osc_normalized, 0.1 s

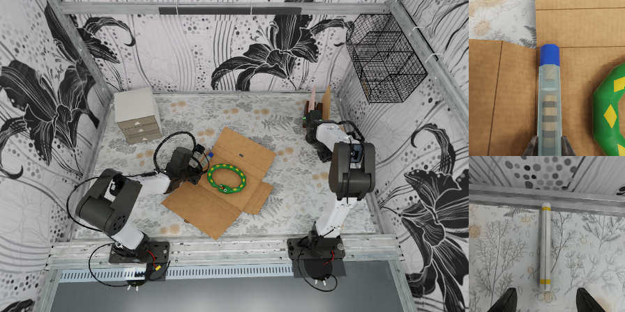R 356 -430 70, 7 -66 -75, -100 -9 -1, 53. L 322 118 23, 55 -38 -74, -57 -82 0, 19. Camera -151 1 936, 50 -3 -87, -3 -100 2

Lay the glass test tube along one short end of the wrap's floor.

[0.000, 0.000, 0.000, 0.000, 0.000, 0.000, -0.15, 0.000, 0.000, 0.000, 0.004, 0.006, 0.005, 0.33]
